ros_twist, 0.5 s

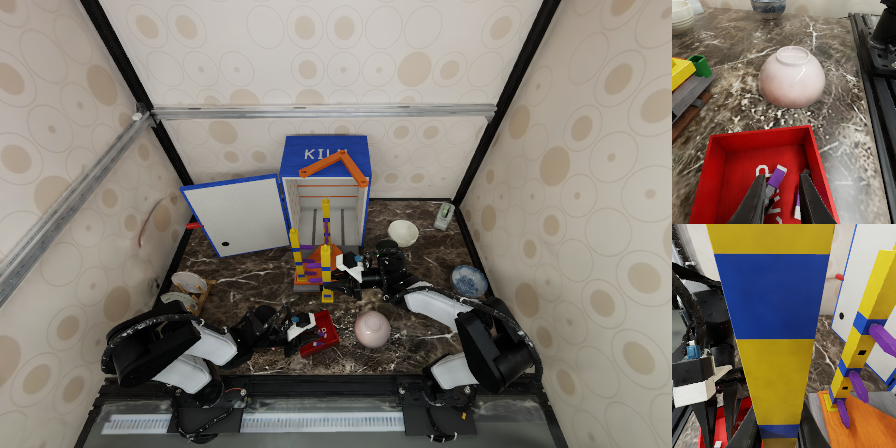R 236 -17 204, 1 98 -17, 100 -1 0, 22. L 144 27 59, 21 -88 -43, -97 -23 0, 25. Camera -145 -36 907, 64 0 -77, -1 -100 0

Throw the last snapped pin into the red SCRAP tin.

right_twist: {linear: {x: 0.000, y: 0.000, z: 0.000}, angular: {x: 0.00, y: 0.00, z: 0.00}}
right_gripper: {position: 0.000}
left_twist: {linear: {x: -0.007, y: 0.037, z: 0.072}, angular: {x: 0.00, y: 0.04, z: 0.07}}
left_gripper: {position: 0.026}
